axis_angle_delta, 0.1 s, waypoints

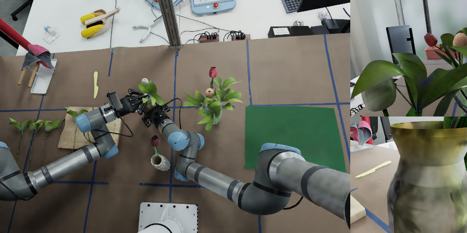R 581 107 57, 69 57 -45, 63 -77 0, 70. L 578 64 213, 48 -85 -22, -87 -46 -17, 3. Camera 166 -193 1093, 33 15 -93, 3 -99 -15

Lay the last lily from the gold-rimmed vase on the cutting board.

right rotation: -0.35 0.17 -0.92 0.5; gripper: 2.9
left position: -0.8 -0.6 7.0; gripper: 0.0
